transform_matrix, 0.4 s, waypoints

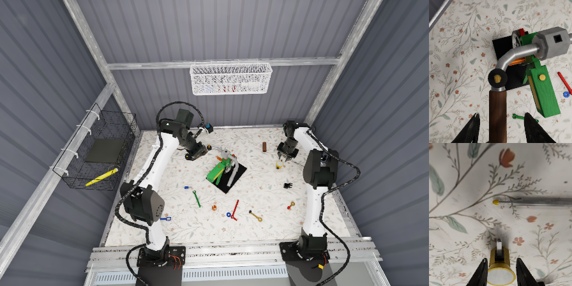R 448 -327 49, -1 1 -100, -60 -80 0, 32. L 381 127 248, 28 -42 -86, -84 -55 0, 49. Camera -118 74 898, 64 -1 -77, -3 -100 -1
right matrix: 0.803 -0.596 -0.009 0.448 -0.596 -0.803 0.006 -0.327 -0.011 0.000 -1.000 0.049; gripper: 0.032
left matrix: 0.471 -0.838 0.277 0.381 -0.725 -0.546 -0.419 0.127 0.502 -0.003 -0.865 0.248; gripper: 0.049

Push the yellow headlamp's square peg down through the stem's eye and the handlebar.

right matrix: 0.813 -0.582 0.007 0.451 -0.582 -0.813 0.006 -0.326 0.002 -0.009 -1.000 0.031; gripper: 0.031
left matrix: 0.470 -0.838 0.277 0.381 -0.726 -0.546 -0.418 0.127 0.502 -0.004 -0.865 0.248; gripper: 0.050
